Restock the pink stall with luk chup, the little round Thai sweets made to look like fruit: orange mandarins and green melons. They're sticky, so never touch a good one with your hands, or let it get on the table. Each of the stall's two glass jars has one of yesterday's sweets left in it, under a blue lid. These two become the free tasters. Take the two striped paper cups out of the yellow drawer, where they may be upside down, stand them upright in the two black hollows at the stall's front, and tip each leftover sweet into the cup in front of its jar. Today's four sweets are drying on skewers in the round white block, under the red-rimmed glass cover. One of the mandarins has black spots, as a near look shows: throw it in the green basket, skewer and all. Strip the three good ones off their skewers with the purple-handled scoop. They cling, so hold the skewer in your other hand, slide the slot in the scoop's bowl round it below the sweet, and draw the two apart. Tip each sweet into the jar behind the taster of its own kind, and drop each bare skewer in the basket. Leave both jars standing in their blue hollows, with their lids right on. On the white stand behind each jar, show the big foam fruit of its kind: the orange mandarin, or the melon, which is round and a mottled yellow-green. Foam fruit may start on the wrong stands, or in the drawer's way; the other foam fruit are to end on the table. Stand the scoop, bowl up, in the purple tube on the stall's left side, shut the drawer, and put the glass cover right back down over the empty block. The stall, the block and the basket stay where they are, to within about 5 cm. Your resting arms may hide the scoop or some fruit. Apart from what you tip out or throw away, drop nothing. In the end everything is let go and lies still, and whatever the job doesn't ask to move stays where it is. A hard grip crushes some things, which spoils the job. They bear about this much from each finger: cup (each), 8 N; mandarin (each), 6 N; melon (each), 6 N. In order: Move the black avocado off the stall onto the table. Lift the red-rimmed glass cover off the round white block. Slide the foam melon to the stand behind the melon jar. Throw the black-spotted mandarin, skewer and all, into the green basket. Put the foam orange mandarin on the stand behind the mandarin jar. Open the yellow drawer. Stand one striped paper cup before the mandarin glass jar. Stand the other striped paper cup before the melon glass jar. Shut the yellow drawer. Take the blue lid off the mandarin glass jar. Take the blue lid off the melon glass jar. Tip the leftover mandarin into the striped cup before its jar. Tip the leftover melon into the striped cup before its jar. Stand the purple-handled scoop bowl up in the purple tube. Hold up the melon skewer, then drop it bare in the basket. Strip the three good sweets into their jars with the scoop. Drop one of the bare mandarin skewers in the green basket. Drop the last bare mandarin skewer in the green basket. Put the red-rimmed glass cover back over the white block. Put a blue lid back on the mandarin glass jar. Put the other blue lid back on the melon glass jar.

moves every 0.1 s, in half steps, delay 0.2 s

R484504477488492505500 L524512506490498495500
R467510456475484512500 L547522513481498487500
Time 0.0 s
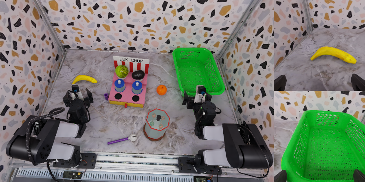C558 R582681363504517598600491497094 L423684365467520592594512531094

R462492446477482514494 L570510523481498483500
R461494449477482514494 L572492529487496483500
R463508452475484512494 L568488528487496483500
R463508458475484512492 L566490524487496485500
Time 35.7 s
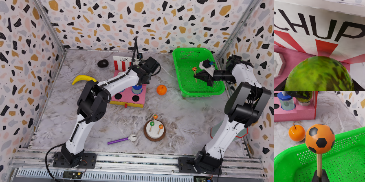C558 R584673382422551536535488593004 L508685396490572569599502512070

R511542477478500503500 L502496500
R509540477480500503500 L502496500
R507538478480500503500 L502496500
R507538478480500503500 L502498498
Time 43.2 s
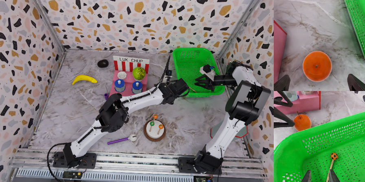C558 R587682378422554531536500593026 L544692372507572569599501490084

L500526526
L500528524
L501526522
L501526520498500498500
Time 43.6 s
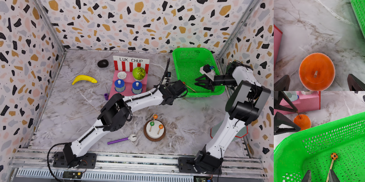C558 R587682378422554531536500593026 L544698375506571570599502490084

L501522516
L501520516
L501512518
L503508520
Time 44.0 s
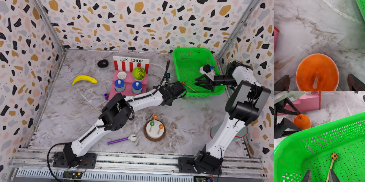C558 R587682378422554531536500593026 L544703376505572570599503490084

L501512520498500496500
L501512516
L501510514
L503498512
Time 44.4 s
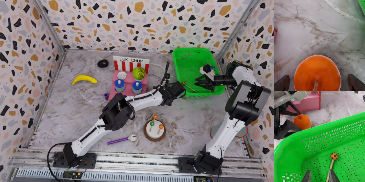C558 R587682378422554531536500593026 L544704377505572570599503490084

L505490514498502494500
L505490514500502494500
L505490514498502494500
L505490512500500494500
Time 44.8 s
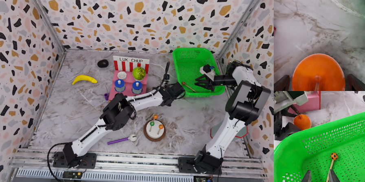C558 R587682378422554531536500593026 L544706377504572569599504490084

L505490508500500494494
L504496502500500498494
L504500498500502498488
L502498498500500500488
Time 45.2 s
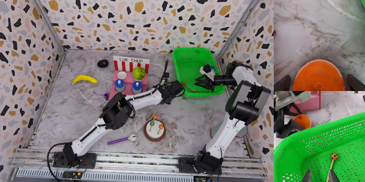C558 R587682378422554531536500593026 L544705379506572569599502490080

L500500498500500500488
L500500498500500500488
L500500498500500500488
L500502498500500500491
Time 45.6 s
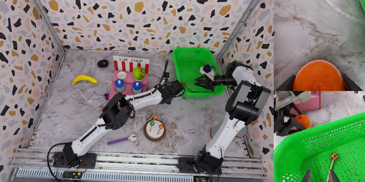C558 R587682378422554531536500593026 L544705379506572569599501490063

L500502498500500500495
hold
hold
hold
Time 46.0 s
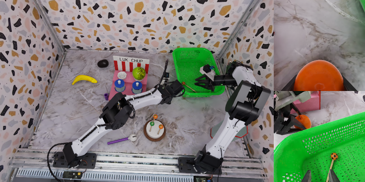C558 R587682378422554531536500593026 L544705379506572569599501490054

hold
hold
hold
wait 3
L494488494498500504500
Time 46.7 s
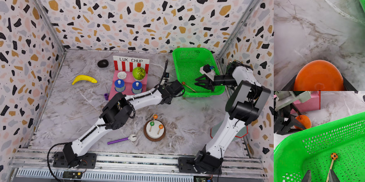C558 R587682378422554531536500593026 L544705379507572569599501490054

L487474493496500506500
L478442495497500508500
L468410498497502508500
L456372507
L449336517
L461352521506502494500
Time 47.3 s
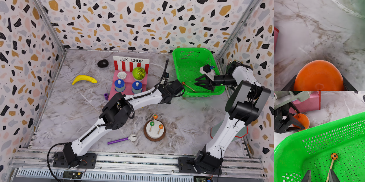C558 R587682378422554531536500593026 L542705378504574567599505489054

L456352525505504492500
L449364523506506494500
L428376527504508496500
L410376534504508494500
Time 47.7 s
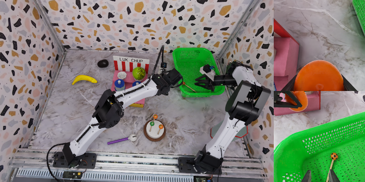C558 R587682378422554531536500593026 L537687380505573568599504489054

L402396535504508494500
L412412536506508494500
L426432529506508496500
L434442528506510494500
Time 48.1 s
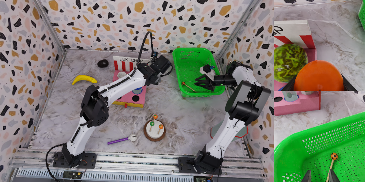C558 R587682378422554531536500593026 L521671386506574567599503487054

L434444528508510493500
L430438531509508491500
L428442537513506489500
L427456541515506489500
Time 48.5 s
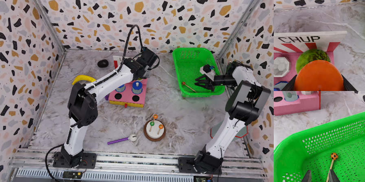C558 R587682378422554531536500593026 L509668390507575566599504485054

L436466538515506489500
L448486536515506489500
L460500533515506489500
L464510530515506489500
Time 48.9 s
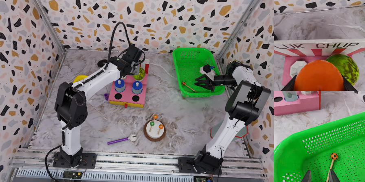C558 R587682378422554531536500593026 L495669395507574567599503486054

L466514530515504491500
L470506528515502491500
L478496526515500491500
L488480525515500491500
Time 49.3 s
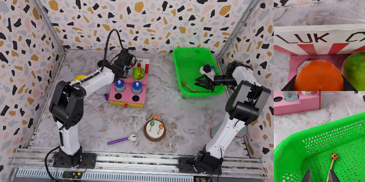C558 R587682378422554531536500593026 L487680396507575566599503485054

L493478522515500491500
L497480518511502491500
L497486514510502493500
L499486514508502495500
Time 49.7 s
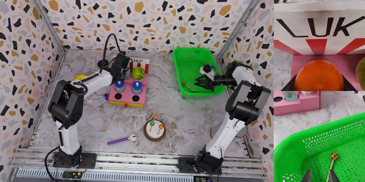C558 R587682378422554531536500593026 L484685398507574567599503486054

L501482514508502495500
L501486514508502495500
L499492512506500496500
L497498510
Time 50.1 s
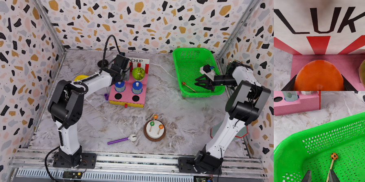C558 R587682378422554531536500593026 L483686398508573567599503486054

L497502510502500498500
L497500508
L497498508
L499498508
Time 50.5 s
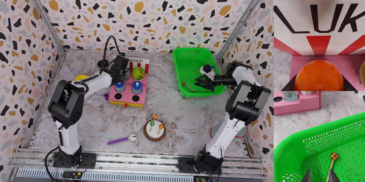C558 R587682378422554531536500593026 L483687398508573568599502486054

L499498508
L497500508
L497498508
L499498508
L500498506
L502498506
L504496504
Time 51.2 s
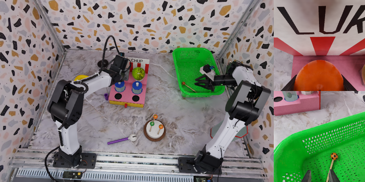C558 R587682378422554531536500593026 L483687399508573568599502486054

L502496504
L502496504
L502496504
L502496502
L502496502
L502496502
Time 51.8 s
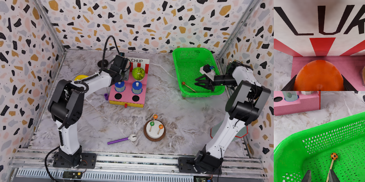C558 R587682378422554531536500593026 L483687399508573568599502486054

L502496502
hold
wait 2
L500498500502500500528
L500498500500500500528
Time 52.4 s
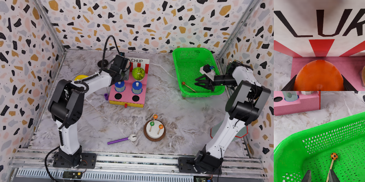C558 R587682378422554531536500593026 L483687399509573568599502486054

L500498500500500500516
hold
hold
hold
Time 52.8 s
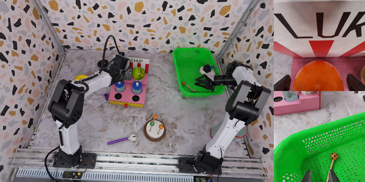C558 R587682378422554531536500593026 L483687399509572568599501486081

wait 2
L497490486496500502500
L496480472494502504500
L493454458492500505500
L490424447494500502500
L494404436496498498495
L501404424498496496495
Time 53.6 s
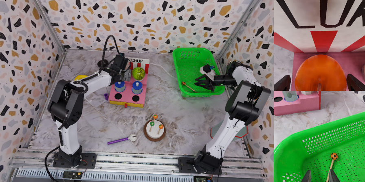C558 R587682378422554531536500593026 L482687397507576565599503485081

L506444409492494497488
L507486399486492499489
L500510414484492501494
L494534412482492503489
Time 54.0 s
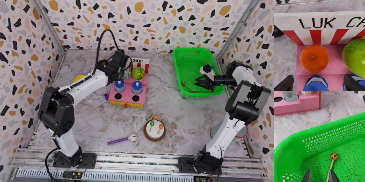C558 R587682378422554531536500593026 L484673387510575565599500484070

L494542412484492503494
L494538416486492503494
L498536416488494503488
L497536418488492503494
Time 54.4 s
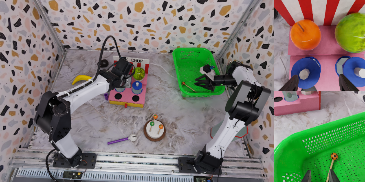C558 R587682378422554531536500593026 L486677377510580559599499485059

L493540418488492505494
L493544422488492505489
L491544430490494505494
L490542441492494503495
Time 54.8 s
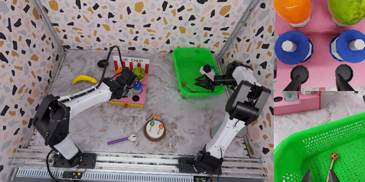C558 R587682378422554531536500593026 L489684364509585552599498485047

L491532451496494502500
L492514468500494500500
L492508476502496500495
L491508479502496502495
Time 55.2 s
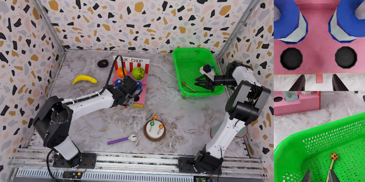C558 R587682378422554531536500593026 L489691356507588547599500485039

L488512477
L488514475
L487512479500498504500
L487512479
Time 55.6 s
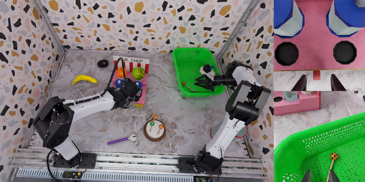C558 R587682378422554531536500593026 L490693353508588546599499485035

L487510481
L487512479500498504500
L487508483
L487502489
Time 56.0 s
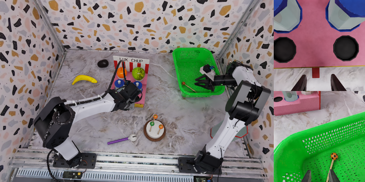C558 R587682378422554531536500593026 L490696351507589545599500484035

L487502489
L487502489
L485502489
L485502489
L487498491
L492494497
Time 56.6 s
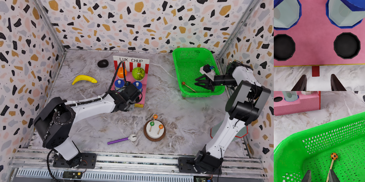C558 R587682378422554531536500593026 L490697350507589545599500484035

L494496498
L494500498
L496504496
L498502498
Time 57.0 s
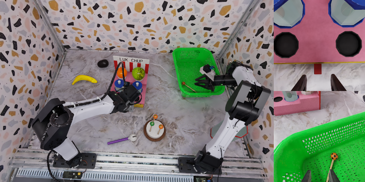C558 R587682378422554531536500593026 L489696350506588546599501486035

L498502498
hold
hold
hold
hold
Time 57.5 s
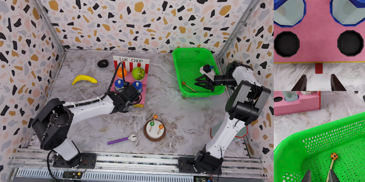C558 R587682378422554531536500593026 L489696349506588546599501486035

L505518508502500498500
L511536517504500496500
L509548519
L509552517
L505548514500502500500
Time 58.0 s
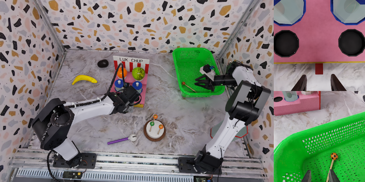C558 R587682378422554531536500593026 L489698349506588547599501486035

L503542512498502502500
L503530512
L501522512
L501516510
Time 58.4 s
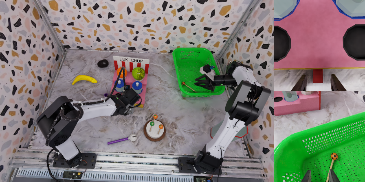C558 R587682378422554531536500593026 L489704350506588546599501485035

L499514508
L501516508498500500494
L499516508498500500494
L498514506498500500488
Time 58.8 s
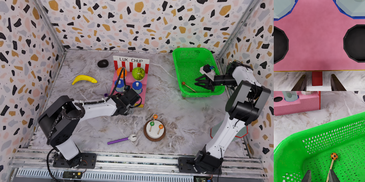C558 R587682378422554531536500593026 L489705350506588546599501485035

L502508502500502500488
L504504500500502498488
L502502498500502498489
L502502498498500500491
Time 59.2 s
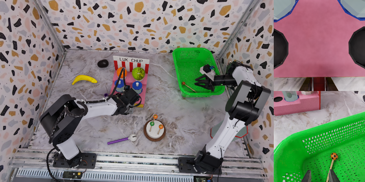C558 R587682378422554531536500593026 L489707351505588547599502486018

L504502498498500498493
L504500498498500498495
L504500498498500498495
L504502498498500498504
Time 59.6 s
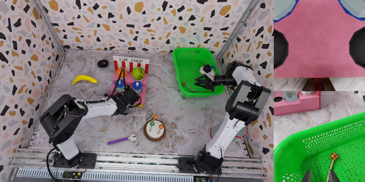C558 R587682378422554531536500593026 L489707351505588547599502486014

L504500498
L504500498
L504502498
L503500480
L502502464498498496500
L496502442
L489502425
L488502415
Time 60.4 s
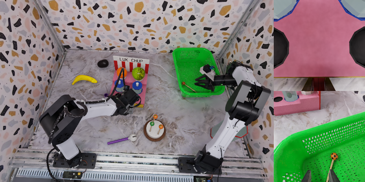C558 R587682378422554531536500593026 L488707350506588547599501486014

L488502413
L489502421496500502500
L491502428
L495502450
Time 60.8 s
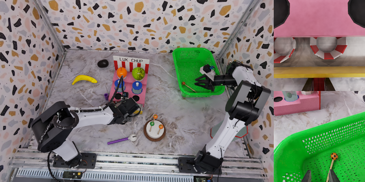C558 R587682378422554531536500593026 L487707340506588548599500486014

L496502466
L497502478496502502520
L497502480496502502520
L497500482496502502514
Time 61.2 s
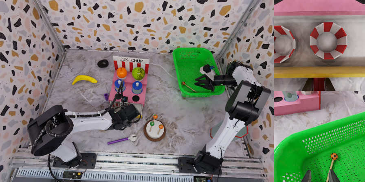C558 R587682378422554531536500593026 L486707334506588548599501486017

L497498486
L497496490
L498494494
L498494498
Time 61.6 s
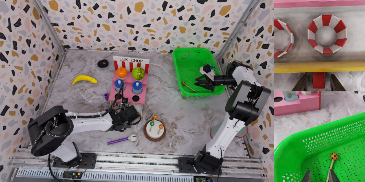C558 R587682378422554531536500593026 L486708332505589546599502485033

L500494500
L492480499498500504500
L480468495495500510500
L489448513485504509512
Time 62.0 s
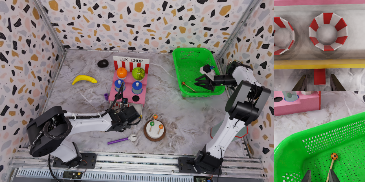C558 R587682378422554531536500593026 L486707332505589546599502485033

L506432536476508506512
L513440547478506501517
L509466540484506503511
L499496520485506509506
